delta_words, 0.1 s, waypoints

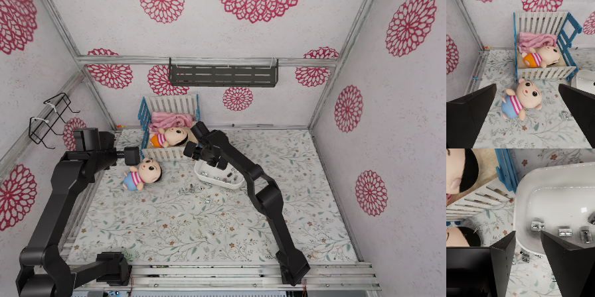R -90 756 549, -26 91 33, 92 33 -21, 34. L -372 594 471, 1 63 77, 100 -1 0, 86. Camera 881, 0 77 63, 100 0 0

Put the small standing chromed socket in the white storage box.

R left 18 down 14 near 21 tipaway 1 ccw 3 tipright 5 open 1 L right 0 tipaway 0
